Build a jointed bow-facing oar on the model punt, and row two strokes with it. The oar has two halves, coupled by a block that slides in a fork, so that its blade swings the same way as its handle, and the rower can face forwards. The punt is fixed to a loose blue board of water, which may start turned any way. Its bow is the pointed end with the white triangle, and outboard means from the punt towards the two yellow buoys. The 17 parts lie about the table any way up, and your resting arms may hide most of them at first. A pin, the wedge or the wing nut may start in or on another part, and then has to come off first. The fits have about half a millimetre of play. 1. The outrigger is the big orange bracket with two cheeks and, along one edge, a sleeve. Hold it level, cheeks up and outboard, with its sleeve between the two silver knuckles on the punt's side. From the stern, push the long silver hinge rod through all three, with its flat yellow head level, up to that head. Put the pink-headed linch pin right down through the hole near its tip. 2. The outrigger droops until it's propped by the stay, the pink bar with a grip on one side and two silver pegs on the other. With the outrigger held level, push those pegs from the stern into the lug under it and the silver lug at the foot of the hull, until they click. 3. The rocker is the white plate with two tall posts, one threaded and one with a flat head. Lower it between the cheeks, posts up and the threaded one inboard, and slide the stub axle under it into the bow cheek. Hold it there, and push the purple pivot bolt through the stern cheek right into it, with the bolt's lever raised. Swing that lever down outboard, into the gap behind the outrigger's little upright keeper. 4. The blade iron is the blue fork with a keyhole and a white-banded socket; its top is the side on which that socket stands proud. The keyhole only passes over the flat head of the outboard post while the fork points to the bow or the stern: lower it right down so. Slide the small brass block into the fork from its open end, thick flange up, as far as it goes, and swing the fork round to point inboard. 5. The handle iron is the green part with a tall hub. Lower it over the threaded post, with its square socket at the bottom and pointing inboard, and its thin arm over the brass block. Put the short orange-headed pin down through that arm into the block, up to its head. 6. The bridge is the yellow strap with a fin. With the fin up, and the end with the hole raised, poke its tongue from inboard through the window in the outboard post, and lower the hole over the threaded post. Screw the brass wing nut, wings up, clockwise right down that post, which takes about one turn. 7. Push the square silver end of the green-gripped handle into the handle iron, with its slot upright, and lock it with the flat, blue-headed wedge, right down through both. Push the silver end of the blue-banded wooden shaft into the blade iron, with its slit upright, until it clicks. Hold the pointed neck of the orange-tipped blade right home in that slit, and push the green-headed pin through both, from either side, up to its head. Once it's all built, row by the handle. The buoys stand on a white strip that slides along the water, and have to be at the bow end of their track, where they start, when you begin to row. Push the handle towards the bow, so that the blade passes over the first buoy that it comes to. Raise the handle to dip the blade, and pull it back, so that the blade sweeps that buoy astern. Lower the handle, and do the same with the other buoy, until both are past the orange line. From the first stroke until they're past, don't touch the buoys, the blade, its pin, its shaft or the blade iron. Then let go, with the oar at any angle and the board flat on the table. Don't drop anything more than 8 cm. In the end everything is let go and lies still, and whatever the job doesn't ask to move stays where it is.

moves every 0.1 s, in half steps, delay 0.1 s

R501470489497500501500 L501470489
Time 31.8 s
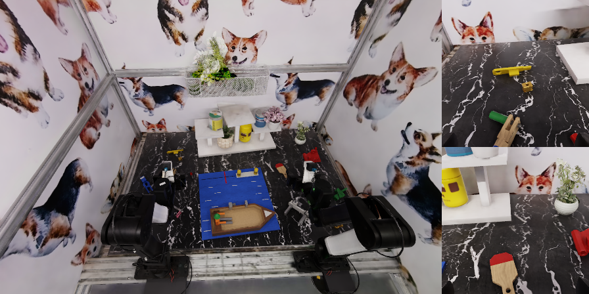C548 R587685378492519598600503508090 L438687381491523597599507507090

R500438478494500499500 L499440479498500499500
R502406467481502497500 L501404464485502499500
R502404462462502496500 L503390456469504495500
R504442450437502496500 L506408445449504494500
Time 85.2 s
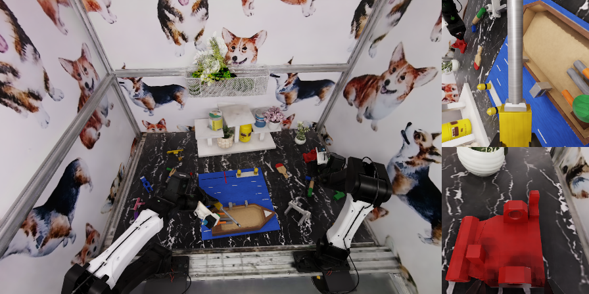C548 R627708407513551585598478498043 L493676332578558524459576449019

R499492515505500498500
R499490511505500498500
R498490508
R498492508
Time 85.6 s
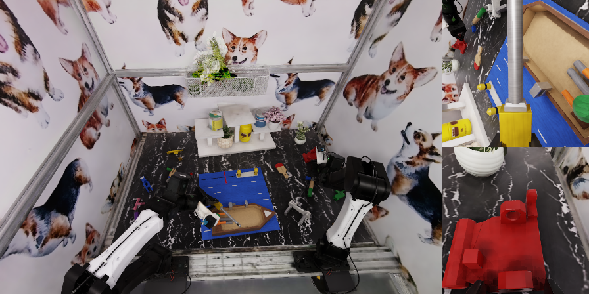C548 R627708408513550586598478497043 L493676332578558524459576449019

R498492508
R498492508
R499494506
R501496503
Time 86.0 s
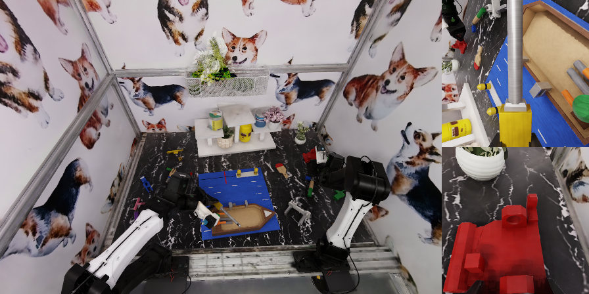C548 R627707409514549586597478497043 L493676332578558524459576449019

hold
hold
hold
R500502500499500502460
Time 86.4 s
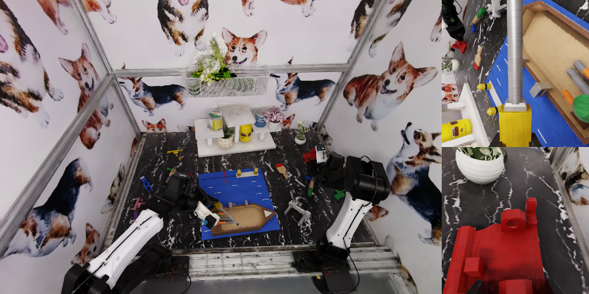C548 R627706409514548587597477497043 L493676332578558524459576449019

R500502500499500502460
R500502500499500502477
R498502499499500502477
R500502500499500502477
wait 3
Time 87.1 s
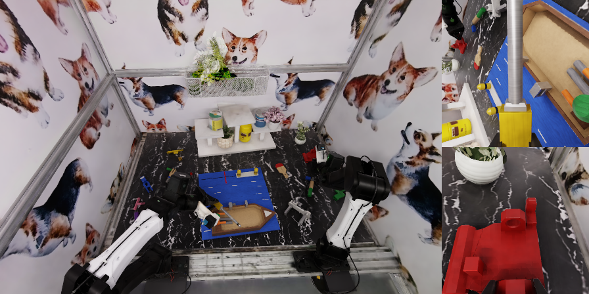C548 R627706410514548586597478497024 L493676332578558524459576449019

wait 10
R499484497
R499466497
R483448489497490501490
R468430483496478500490
R443428475496466498490
R424432469499458497490
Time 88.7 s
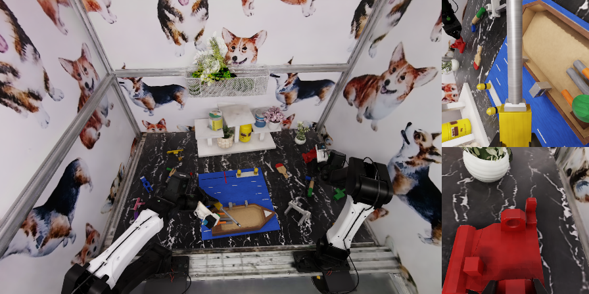C548 R624702407508553584598480503024 L493676332578558524459576449019

R419450469499458497490
R413470459496458498490
R403478456496454498490
R409476459498456499490
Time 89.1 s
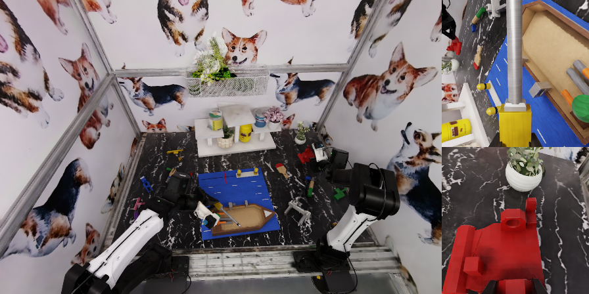C548 R614698402494556582596481520024 L493676332578558524459576449019

R406468460501454498490
R406466460503454499490
R409470459503456499490
R406472455502456501490
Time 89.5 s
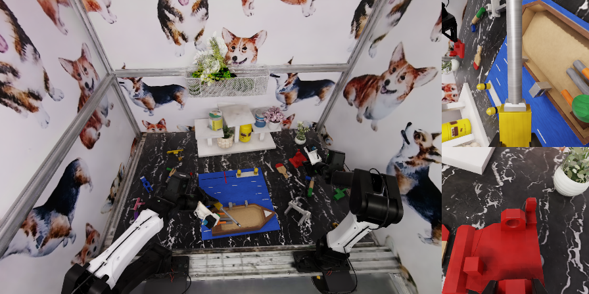C548 R602696397478559578591483539024 L493676332578558524459576449020

R405474453502454501490
R411474454502456501490
R408474452502456501490
R404474450501454503490
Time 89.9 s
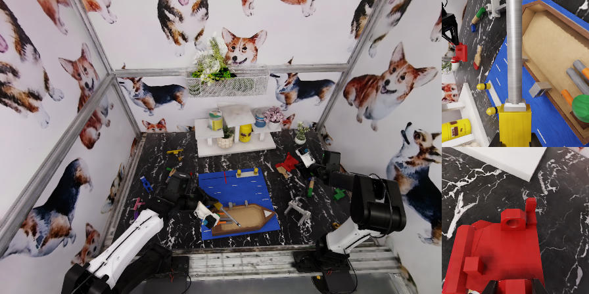C548 R590694392464560571582484555024 L493676332578558524459576449020

R409476450503456504490
R408476447502456505490
R409476445502456505490
R411476446502456505490
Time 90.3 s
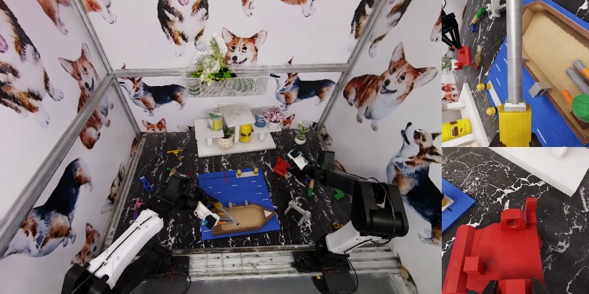C548 R577693386451562562571487569024 L493676332578558524459576449020

R409474445503456506490
R409472445503454508490
R412468449504456509490
R412466449504456509490
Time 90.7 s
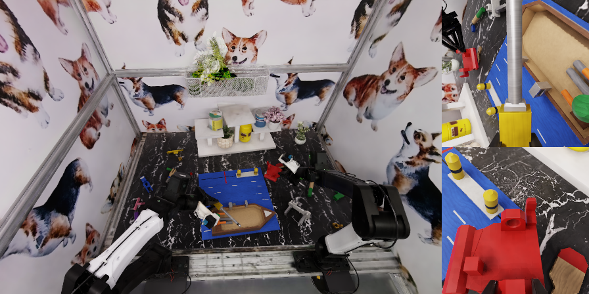C548 R565693378439563548556491582024 L493676332578558524459576449020

R410460453506456510490
R412456456508458511490
R411454454507458513490
R412456452507458513490
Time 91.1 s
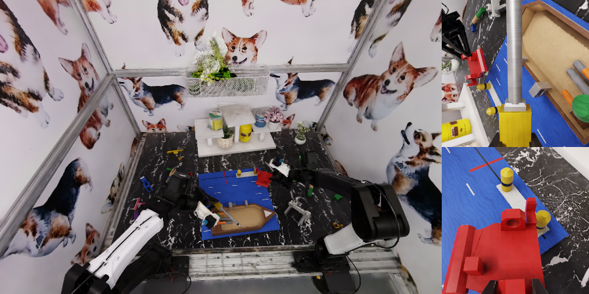C548 R552691372430562535541495591024 L493676332578558524459576449020

R414458453506458514490
R412460452506458514490
R411462451503458515490
R413468450501458516490
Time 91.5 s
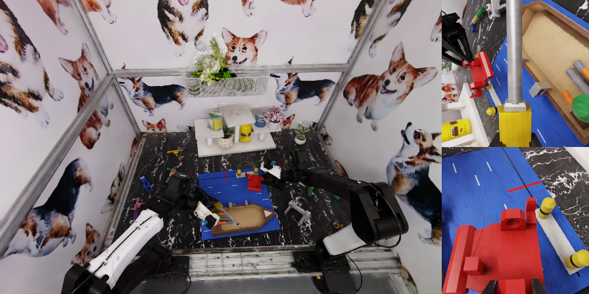C548 R539688366423559522524495597024 L493676332578558524459576449020

R417480452499460515490
R428486456499464515490
R435488459499468515490
R445484467502474514490
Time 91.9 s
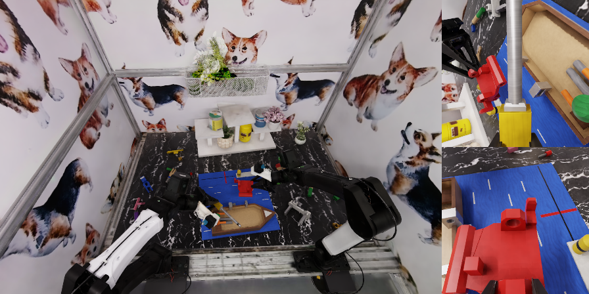C548 R528688360418557507508499600024 L493676332578558524459576449020

R455480474503478515490
R466484482504480513490
R474490489504482513490
R478494491504482513490
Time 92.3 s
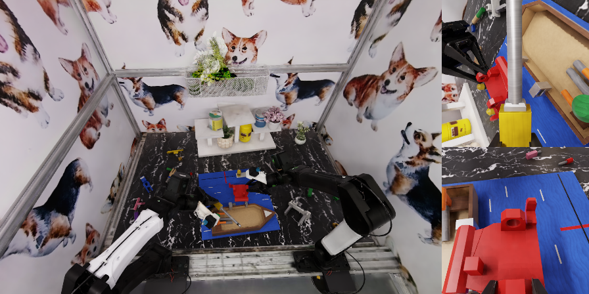C548 R524690357417556501502501600024 L493676332578558524459576449020

R479496489504482513490
R479492489506482514490
R479492489506482514490
R479488489508484515490
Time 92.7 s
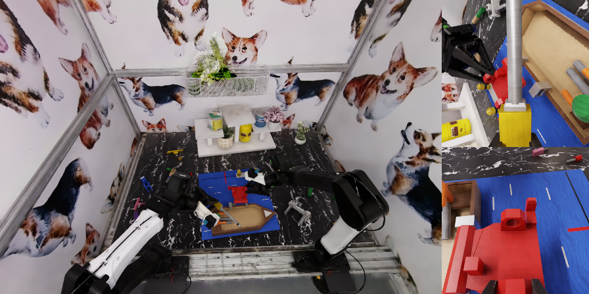C548 R523693356417555497498502600024 L493676332578558524459576449020

R481484490507486513490
R484480492507488513490
R487482491505488512490
R489482492505490512490
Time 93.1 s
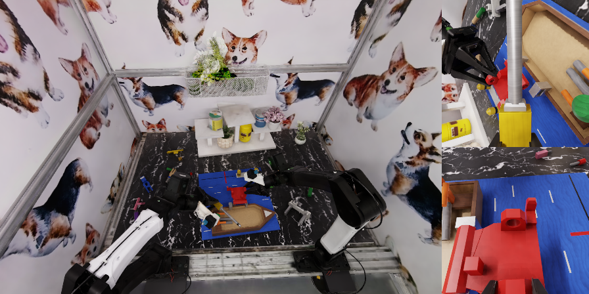C548 R522693356416554496496501600024 L493676332578558524459576449020

R489482492503490511490
R490482493504492509490
R492486494503494506490
R495492497
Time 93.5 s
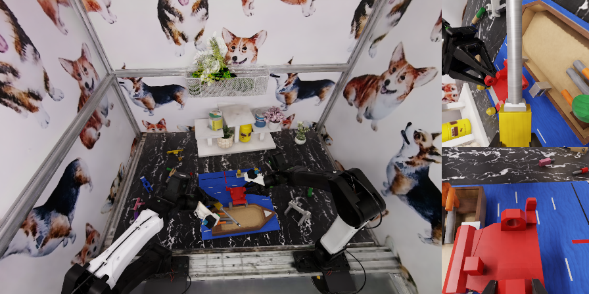C548 R521692355414551493492500600024 L493676332578558524459576449020

R498494499
R500496500
hold
hold
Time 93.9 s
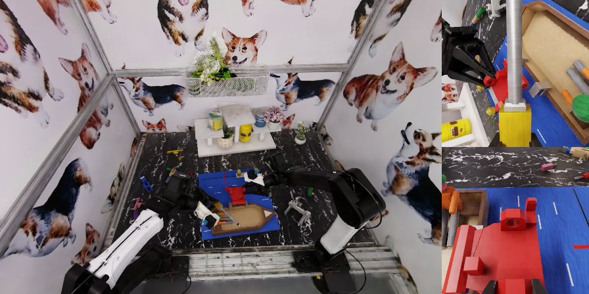C548 R521691355414550493491499600024 L493676332578558524459576449020

R502498501502500488490
R500498500504500475490
R501506498504500475490
R509518496501502480490
R516524495497504485490
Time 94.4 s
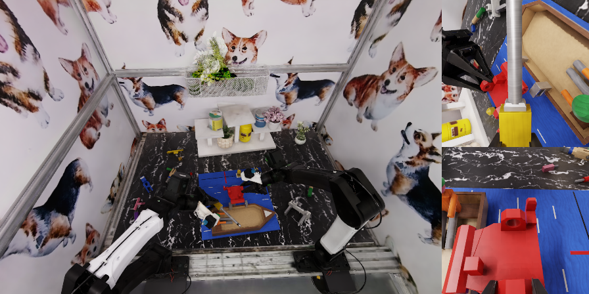C548 R519690355417555492488497599024 L493676332578558524459576449020

R515520497498504487490
R514518498498504490490
R512516499498504490490
R512514499498504490490
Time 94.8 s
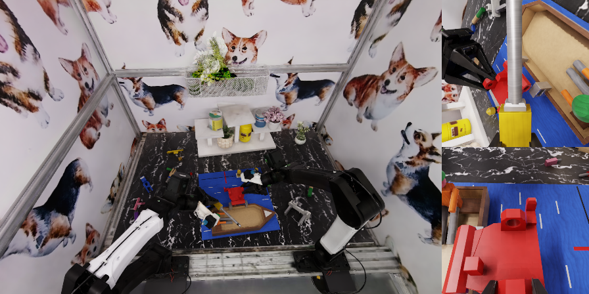C548 R519690355418556492488497599024 L493676332578558524459576449020

R512514499497504492490
R510512498499504493490
R507508499
R505506498
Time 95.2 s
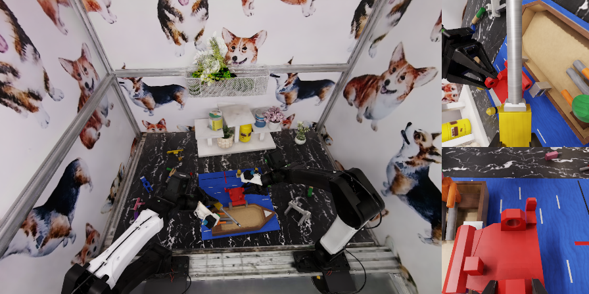C548 R520692355420559493490498599024 L493676332578558524459576449020

R504504497
R502502496
R502500496
hold
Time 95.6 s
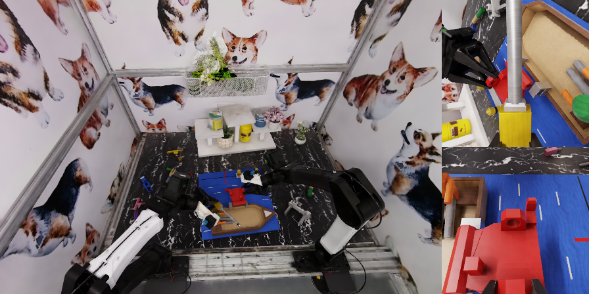C548 R520693355420560493490498599024 L493676332578558524459576449020

hold
hold
hold
hold
hold
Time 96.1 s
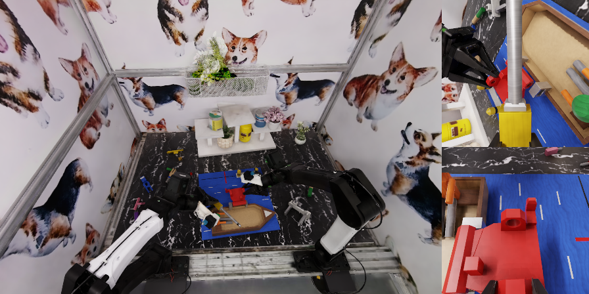C548 R520692355420560493490498599024 L493676332578558524459576449020

hold
R496500500
R491500500497502501490
R492500503
R492500503
R494504503499500506490
R495506504500500513490
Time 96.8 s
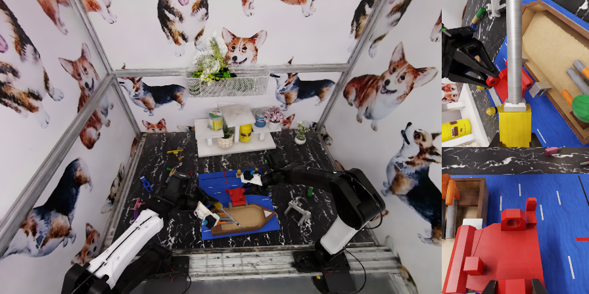C548 R520692355420560493491499600024 L493676332578558524459576449020

R498510504499500520490
R496510503497498523490
R496510507497498519490
R498512508498498512490
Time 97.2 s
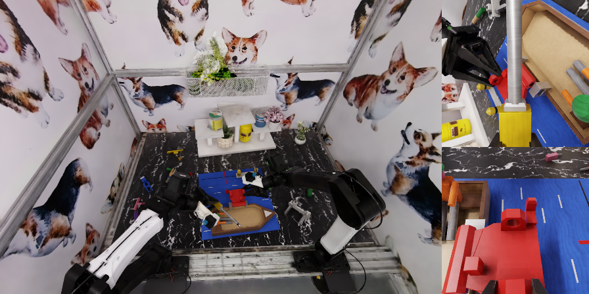C548 R520693354416553493491497600024 L493676332578558524459576449020

R496512507496500507490
R496512503497498505490
R496512503495498504490
R497512501494498503490
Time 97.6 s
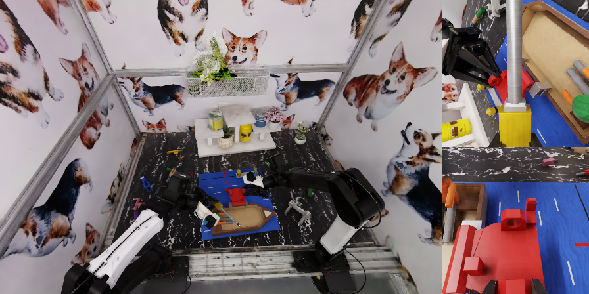C548 R520693355415552494491496599024 L493676332578558524459576449020

R497512501494498503490
R497512501494500503490
R497510501
R497504501
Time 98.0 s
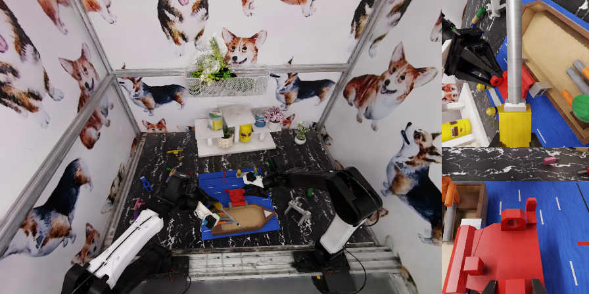C548 R520695355414551493491498600024 L493676332578558524459576449020

hold
hold
hold
hold
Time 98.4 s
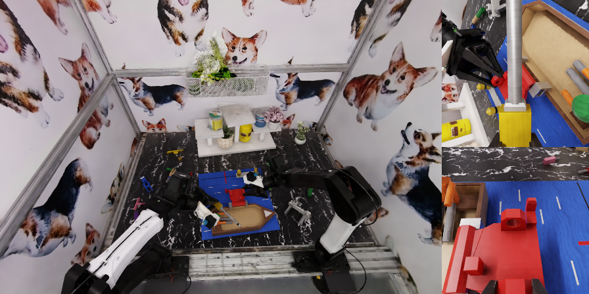C548 R520695355414551493491499600024 L493676332578558524459576449020

hold
R499504502
R499508502
R501514503
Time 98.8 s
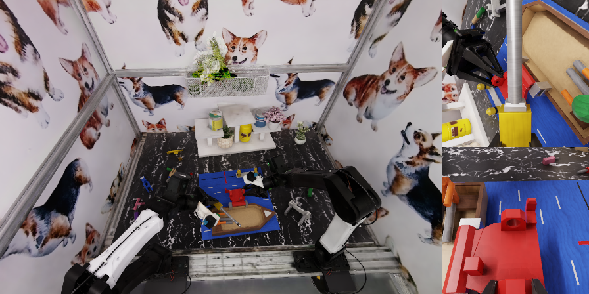C548 R521695355414550493491499600024 L493676332578558524459576449020

R502518501503498499490
R503514499
R503508499
R502504496
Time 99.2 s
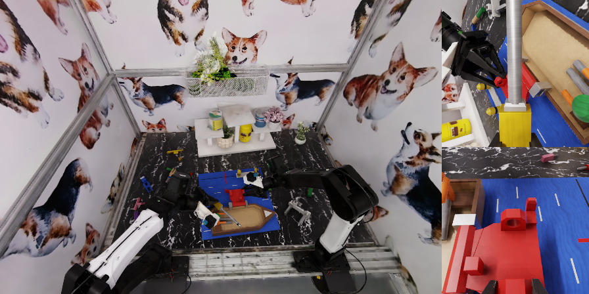C548 R520697356414550493492499600024 L493676332578558524459576449020

R502504496
R502504496
R502504496
R502504496
R502504496
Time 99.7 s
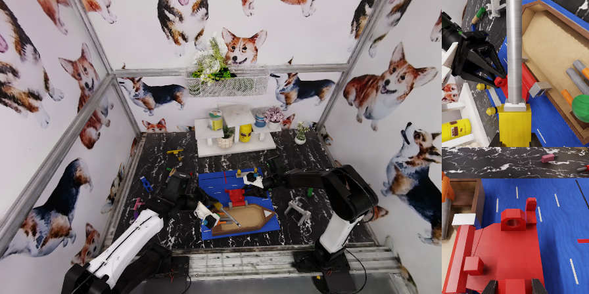C548 R520697356414550493491498600024 L493676332578558524459576449020

R502504496
R502504496
R502502496
R502502496
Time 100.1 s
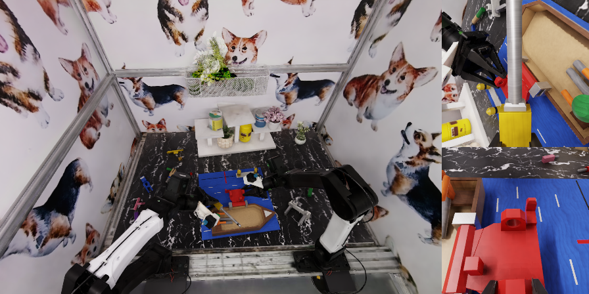C548 R520697356414550493490497599024 L493676332578558524459576449020

R502502496
R502504496
R501504494495502497490
R501504494
R501504494
R500502496
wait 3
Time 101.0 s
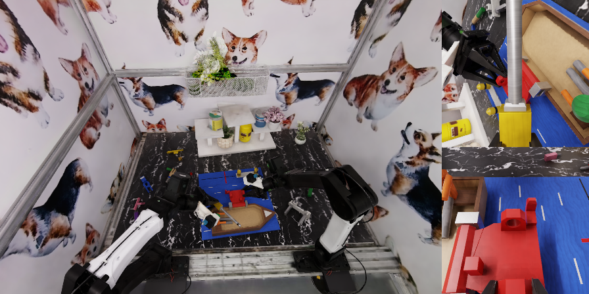C548 R521698355414551492490499600024 L493676332578558524459576449020

hold
hold
R498498504
R498498504
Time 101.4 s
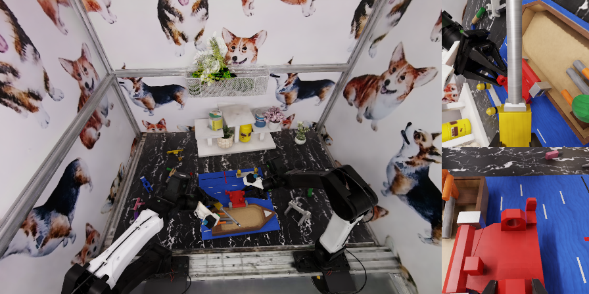C548 R521698354414551492491501600024 L493676332578558524459576449020

R500496504 L487480502488490505490
R498496504 L475462505477482509490
R498496504 L464444508468474513490
R498496504 L454438510463470515490
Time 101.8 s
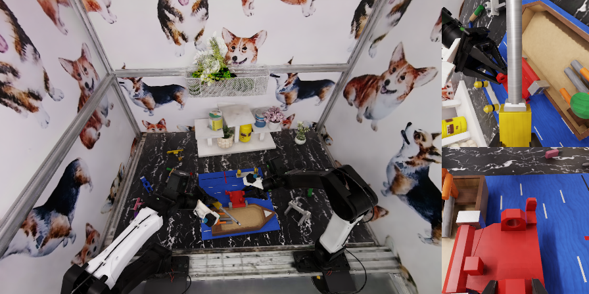C548 R521698354415551492491501600024 L491671333575561525460572443020

R498494504 L442464503457468518490
R500494504 L431486498454466519490
R498494504 L432524492451466520490
R498496504 L438546488453466521490
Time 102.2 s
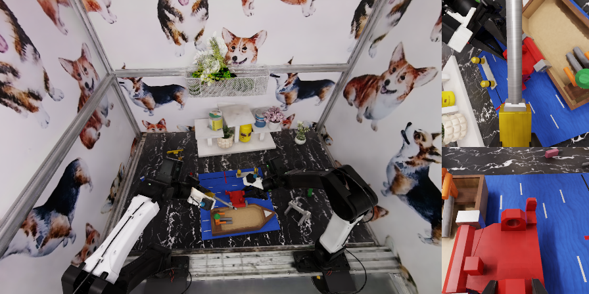C548 R521698355415551492491501600024 L483665337566570525467558425020

R498496504 L453564487456468520490
R499496502 L460568490458466519490
R499496502 L465576493460464520490
L466582496461462523490
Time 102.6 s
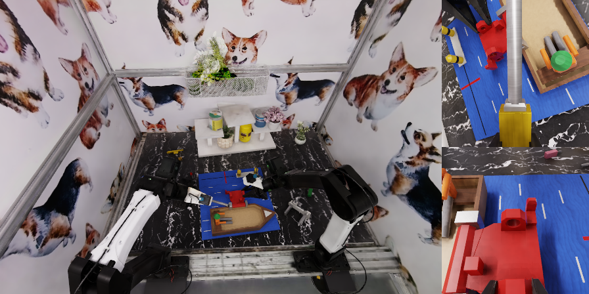C548 R521698355414551492491500600024 L477675336556581519475539411020

L467582498464462522490
L470578502466462523490
L473576504470462523490
L478570504473464522490
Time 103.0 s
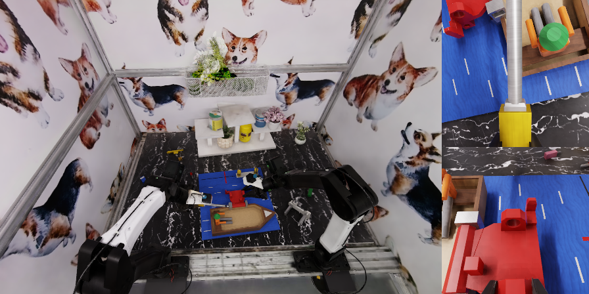C548 R521698355414551493491500600024 L473688336543589513489519402020

L483554502480472517490
L487544504485476515490
L490538502486480513490
L494538499486482513490
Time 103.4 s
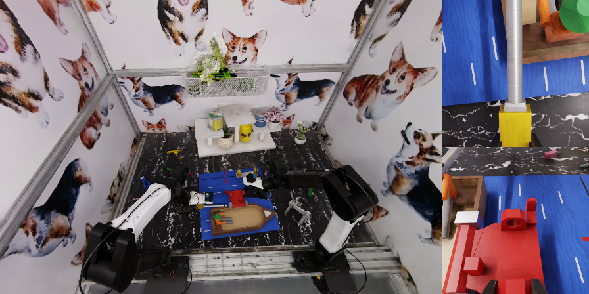C548 R521698355414551493491500600024 L471695337535593509501510400020

L494530499488486510490
L495524497491488509490
L497520496491490509490
L500522496491490509490
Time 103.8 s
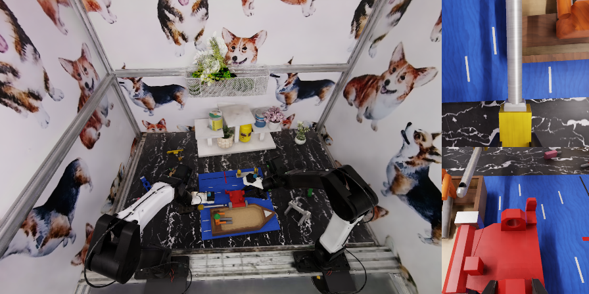C548 R521698355414551493491500600024 L471699338531595508507506400020

L498518495492494507490
L500516496494492508490
L501516494492492507490
L504516493491494509490
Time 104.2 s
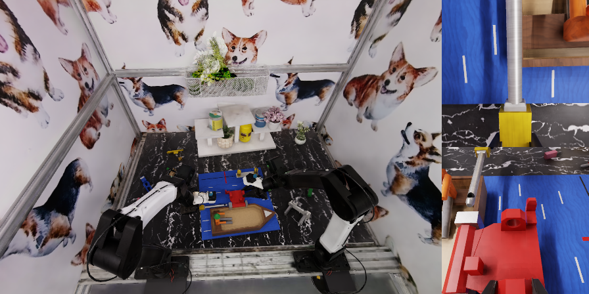C548 R521698355414551493491500600024 L472701338529596507510504401020

L499514493492494507490
L497508494495496506490
L496502495
L496502495
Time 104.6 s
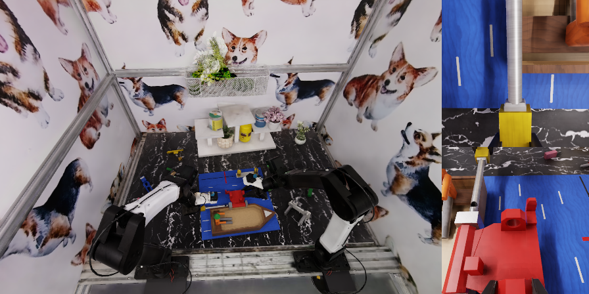C548 R521698355414551493491500600024 L472702338527596505512502401020

L496502495
L496502495
L498502495
L498500495
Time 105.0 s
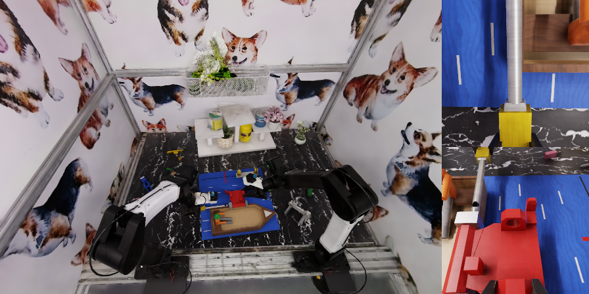C548 R521698355414551493491500600024 L472703338526596505512502401020

L498500495
hold
hold
hold
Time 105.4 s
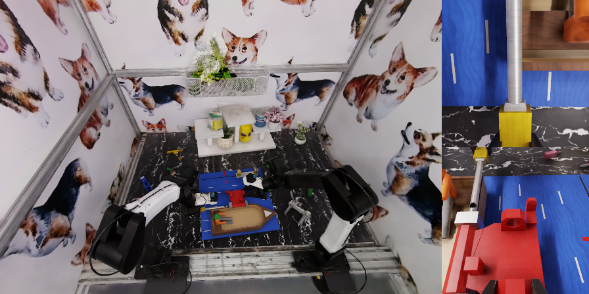C548 R521698355414551493491500600024 L472703337525597504512501401020

hold
L501498503
L501498503
R500498500502498501490 L504498505502500496490
R501498503 L509498505
L513498505502502496490
L515498506501502494490
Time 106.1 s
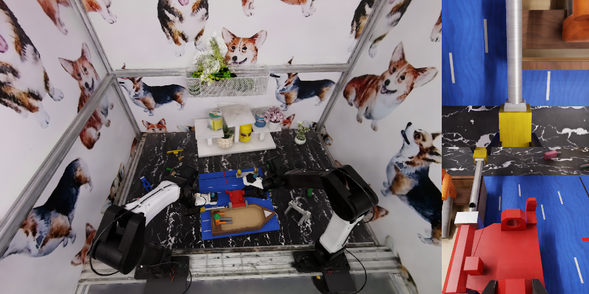C548 R520698355414551493491499600024 L472703336525597503512500401020

L514496507501502494490
L512496506503502495490
L512496506503502495490
L512496504503502495490
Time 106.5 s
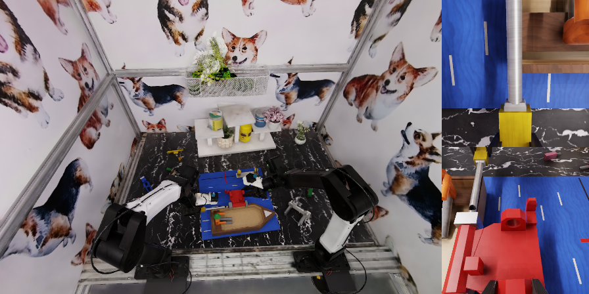C548 R520698355414551493490498600024 L472703337525597503512500401020

L512496504501500494490
L510496503
L507496504
L504498502
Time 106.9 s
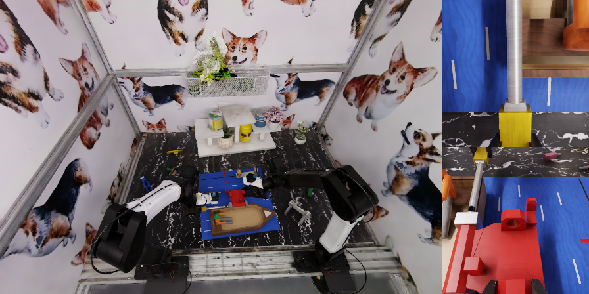C548 R520698355414551493490498600024 L473703337527596503512500401020

hold
hold
hold
hold
